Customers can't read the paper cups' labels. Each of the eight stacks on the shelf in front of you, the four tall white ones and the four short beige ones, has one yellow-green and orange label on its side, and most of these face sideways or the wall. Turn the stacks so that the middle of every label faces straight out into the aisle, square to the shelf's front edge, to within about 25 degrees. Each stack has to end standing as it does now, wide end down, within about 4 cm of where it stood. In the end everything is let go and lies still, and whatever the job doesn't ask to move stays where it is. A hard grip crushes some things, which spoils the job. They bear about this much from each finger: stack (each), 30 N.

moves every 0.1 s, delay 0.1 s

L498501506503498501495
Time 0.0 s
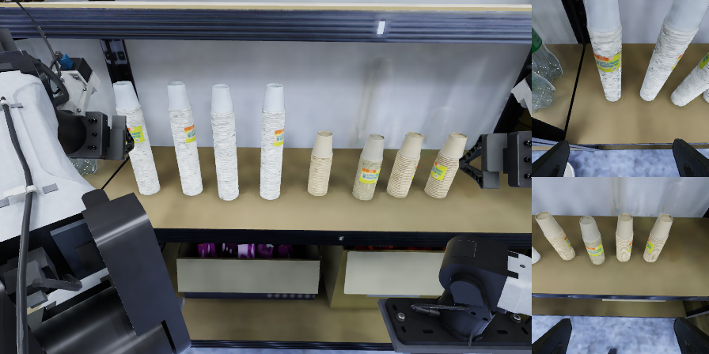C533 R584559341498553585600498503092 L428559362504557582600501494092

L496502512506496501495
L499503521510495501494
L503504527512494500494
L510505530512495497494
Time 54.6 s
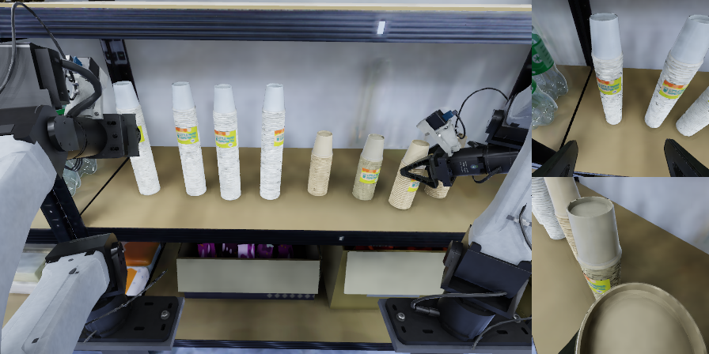C533 R580590390431544558563497577051 L430557368496540592600502503078

R505490506498509501500
R507484509499516501500
R508481510498521501500
R506489507495525504500
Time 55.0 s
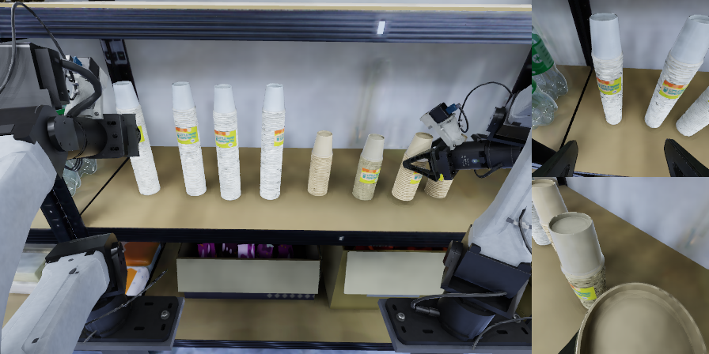C533 R584584395440541568571489569051 L430557368496540592600502503078

R505498506493528506500
R503507505491529508500
R505510506490530509500
R509512508491531509500
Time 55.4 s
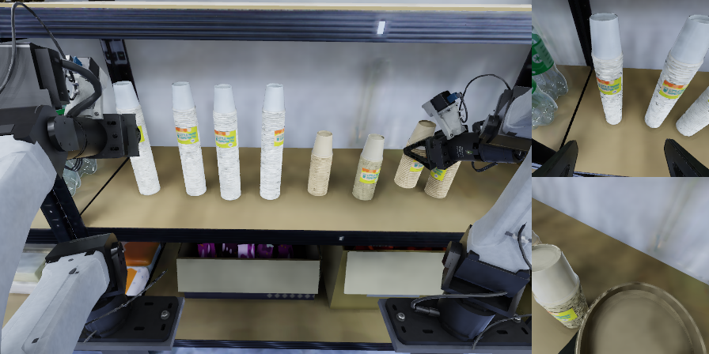C533 R585580399456539581585490551052 L430557368496540592600502503078

R512512509492532507500
R514511508493533506500
R516509507495533505500
R516508505497532504500
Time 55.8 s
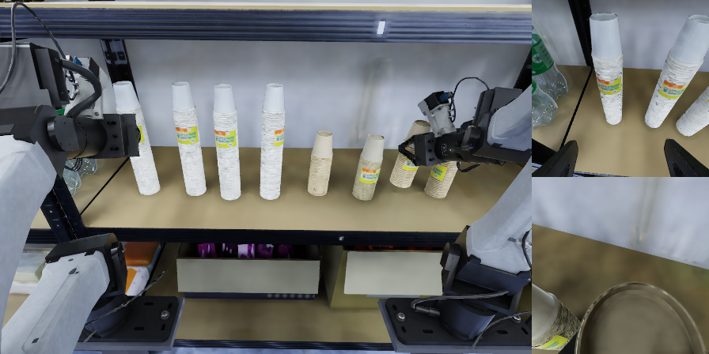C533 R586582404474540588596497529052 L430557368496540592600502503078

R515509503497530503500
R512510501499526502500
R511509499500522500500
R509512496499516500500
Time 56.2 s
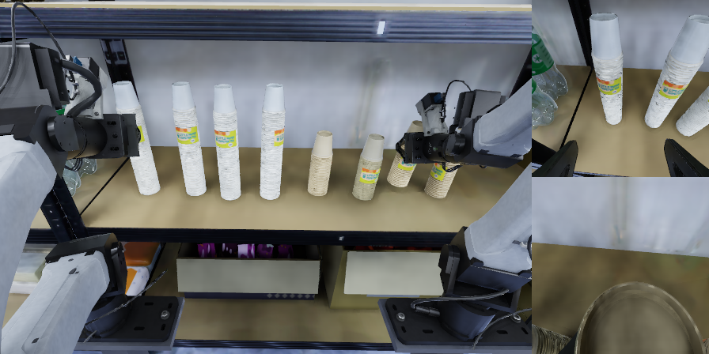C533 R586583406491540591599499510052 L430557368496540592600502503078

R508515494498512500500
R507516494498509500500
R504517494497507500500
R502517494497505500500
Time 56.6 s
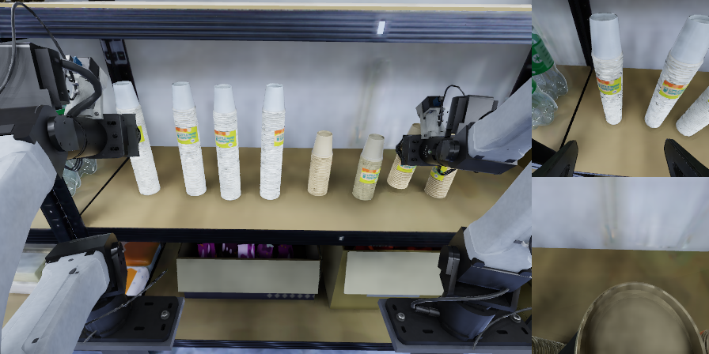C533 R587586406496540591600500505052 L430557368496540592600502503078

R501516494497505500500
R502514494498505500500
R502511495498505499500
R503508495498505499500
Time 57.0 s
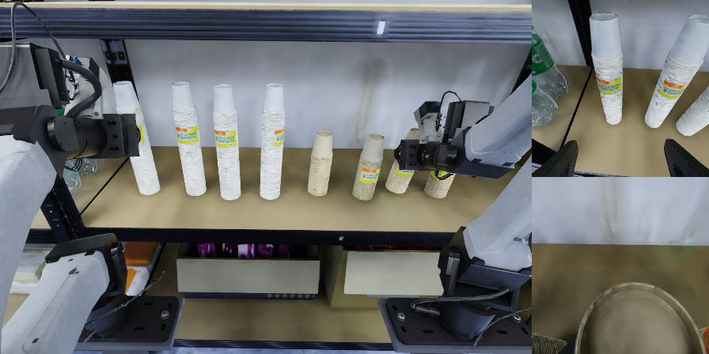C533 R587588406496541591600500505052 L430557368496540592600502503078

R503507495498505499527
R503507495499505499527
R503506495499505499514
R504506496499504499500
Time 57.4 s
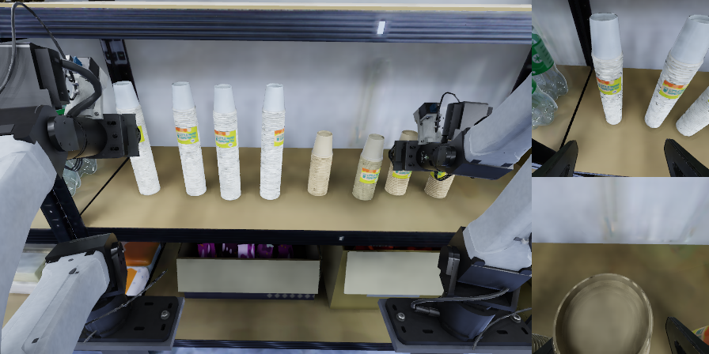C533 R586589405497542591600500503078 L430557368496540592600502503078

R503503497499503500500
R502501499
hold
hold
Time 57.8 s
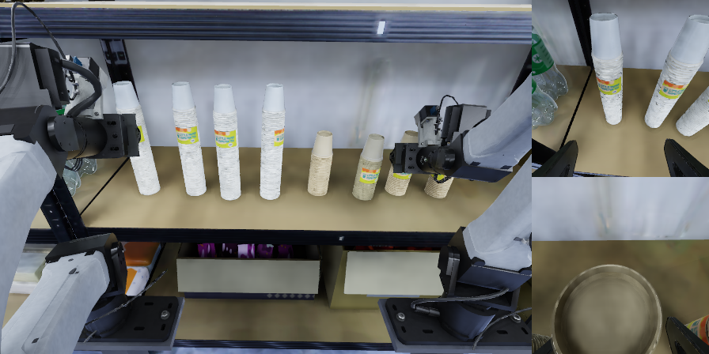C533 R588590405500543590600500500078 L430557368496540592600502503078

hold
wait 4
R497500493499498500500
R495501487499497501500
R495502473498496502500
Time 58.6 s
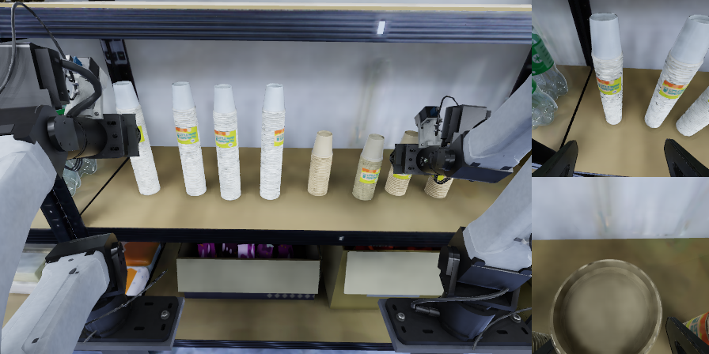C533 R587591403500544590600500500078 L430557368496540592600502503078

R494502465498494503500
R496501472499494502500
R501497473501494501500
R507499468500494501500
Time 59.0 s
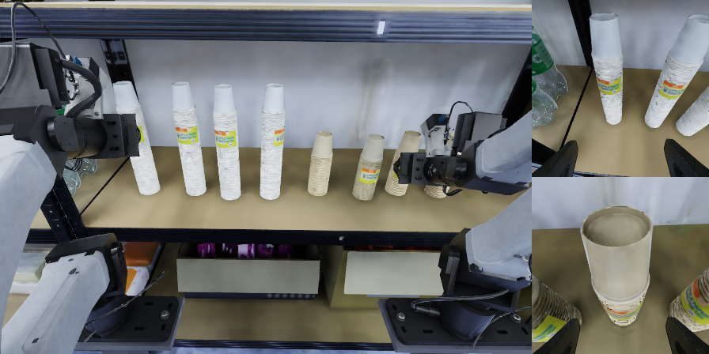C533 R587592392496546588600504502078 L430557368496540592600502503078

R506498472501495500500
R513490483504495498500
R520487489505497497500
R524486491505499497500
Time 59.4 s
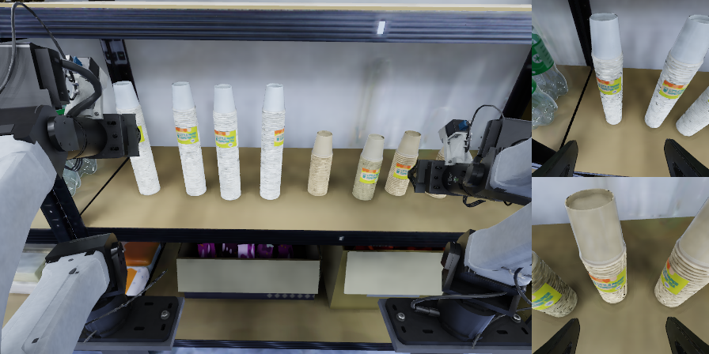C533 R594592384498546589600505499078 L430557368496540592600502503078

R521485500505498497500
R519485506504498497500
R518486509504499497500
R517486510504499497500
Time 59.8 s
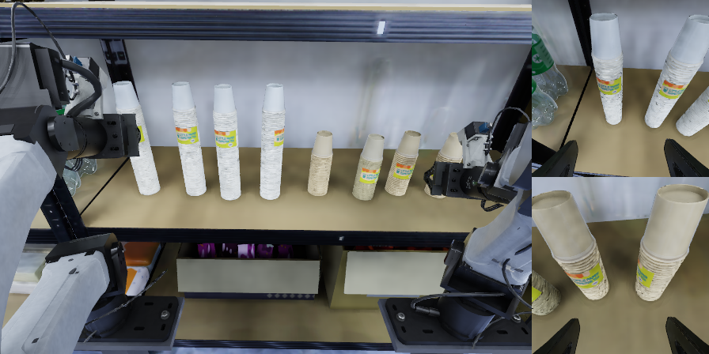C533 R600591383501544590600504497078 L430557368496540592600502503078

R515487508503500498500
R513488508502500498500
R513487508503500497500
R514488507503500497500
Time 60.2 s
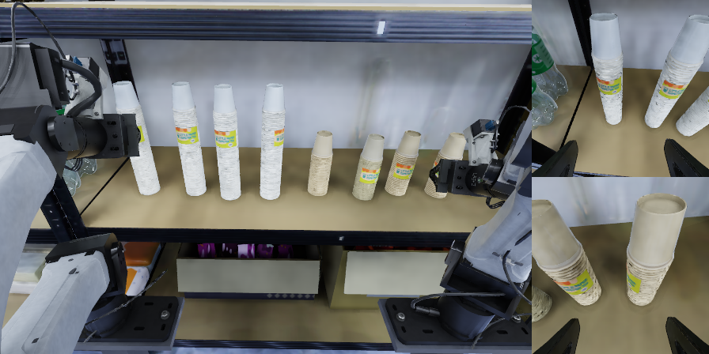C533 R603590385502544590600504495078 L430557368496540592600502503078

R514489507502500498500
R513489507
R510488506502499498500
R507489505503499497500
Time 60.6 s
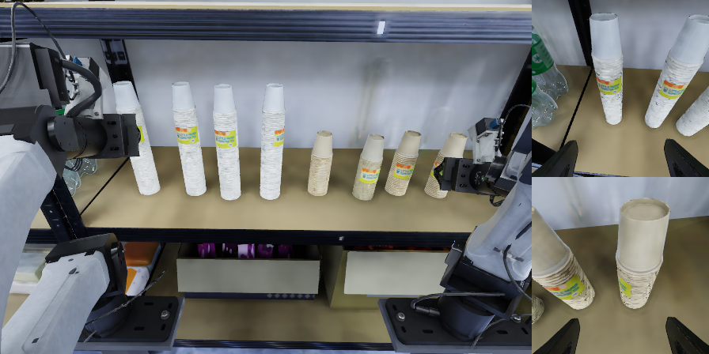C533 R606590385504544590600504493078 L430557368496540592600502503078

R505489504503499497500
R505490504502499498500
R504492503
R504491503
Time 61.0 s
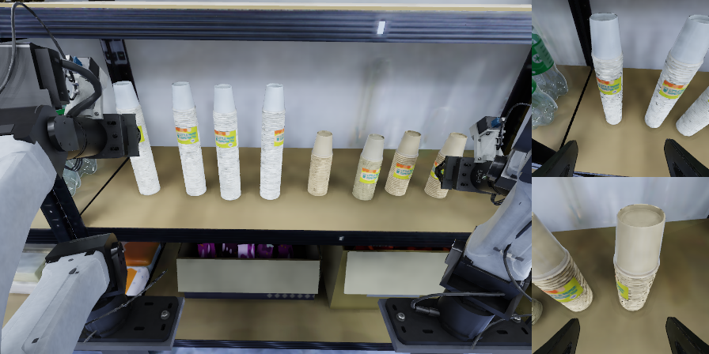C533 R606589386504543590600504493078 L430557368496540592600502503078

R504493503
R502495502
R500498501
hold
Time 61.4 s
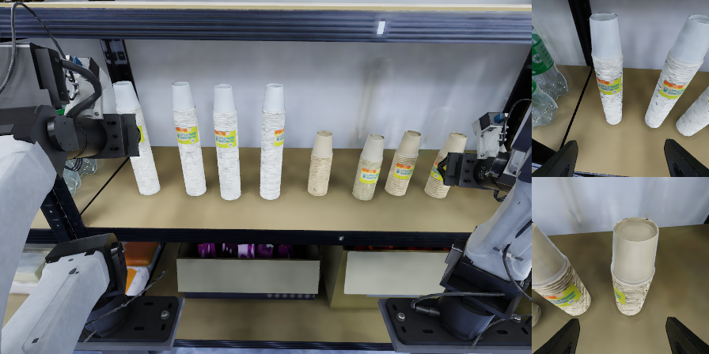C533 R607587387504542591600502494078 L430557368496540592600502503078

hold
hold
hold
R507498505500505499500
R514494510500510499500
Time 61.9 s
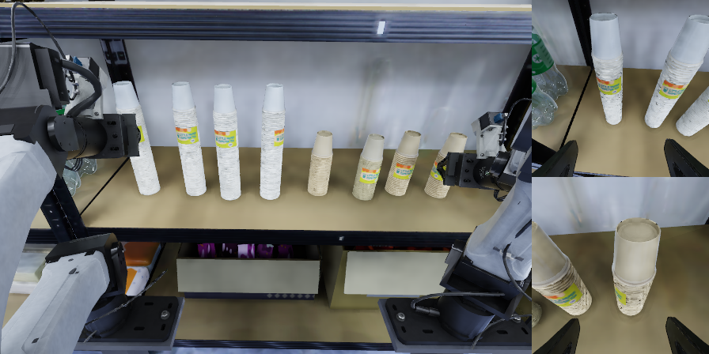C533 R607587387504542591600502494078 L430557368496540592600502503078

R519490522501515497500
R521488531502518497500
R516497535501515499495
R512505534500512500495
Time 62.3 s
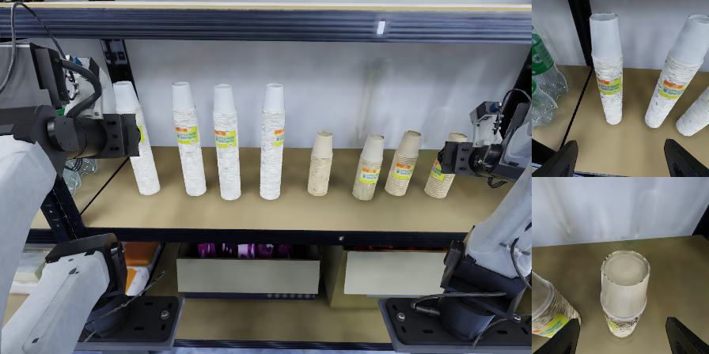C533 R611583397514539591599498486076 L430557368496540592600502503078

R507517528498509502494
R504522521496506503494
R503518511496505503494
R502508506499505501494
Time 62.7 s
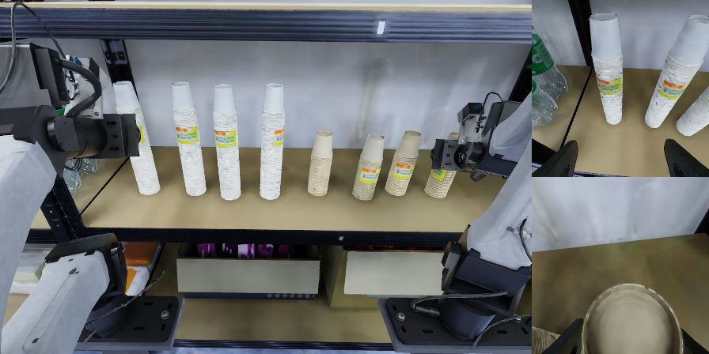C533 R612590405516544589598499483067 L430557368496540592600502503078

R502499503501504500494
R502498502501504500494
R502499501500503501494
R501499501500503501494
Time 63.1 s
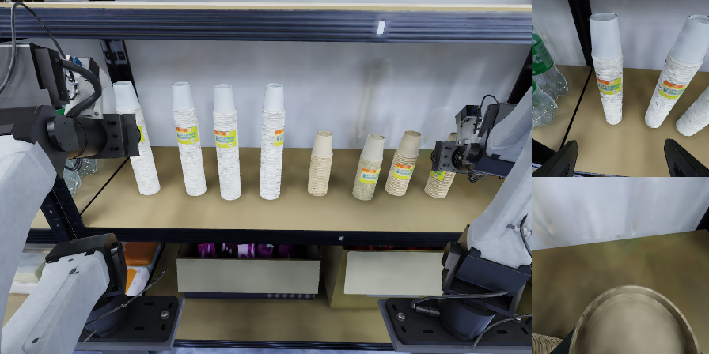C533 R612590405517543589598499482058 L430557368496540592600502503078

R501500501500503501494
R500501500500503501494
R500501500500502500494
R500501500500501500495
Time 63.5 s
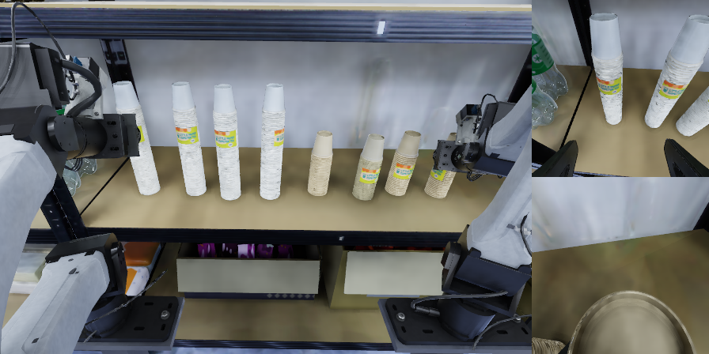C533 R613590406519543588598499479051 L430557368496540592600502503078

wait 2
R500501499500500500507
R495501499499494500500
R490500499498488500500
R487498499499480500500
